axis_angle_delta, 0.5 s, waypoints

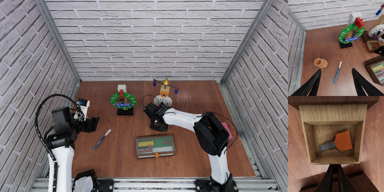R 322 -37 32, 24 -3 -97, -21 -98 -2, 11. L 272 319 239, 76 -17 -63, -21 -98 2, 73. Camera -108 50 896, 62 0 -79, 0 -100 0

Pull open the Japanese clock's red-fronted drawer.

right position: -0.8 -0.3 0.1; rotation: -0.61 0.41 0.68 1.1; gripper: 0.8
left position: 0.0 0.0 0.0; rotation: 0.82 0.01 0.57 0.6; gripper: 7.2
